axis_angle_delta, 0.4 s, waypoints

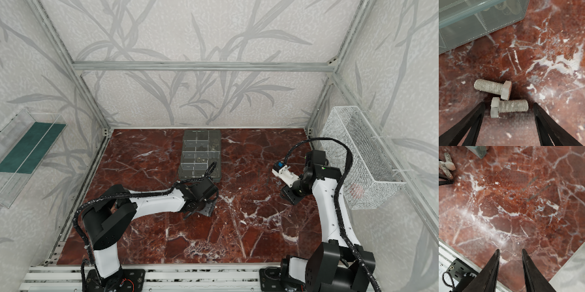R 259 -310 153, 28 24 -93, 62 -78 -1, 32. L 278 6 14, 37 -15 -91, -38 -92 0, 72. Camera -118 -62 888, 64 0 -77, 0 -100 0

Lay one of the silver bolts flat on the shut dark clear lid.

right position: 0.0 -0.1 0.0; rotation: -0.50 -0.58 -0.65 0.2; gripper: 3.3
left position: 0.0 -0.1 -0.2; rotation: -0.13 -0.78 0.62 0.7; gripper: 3.0
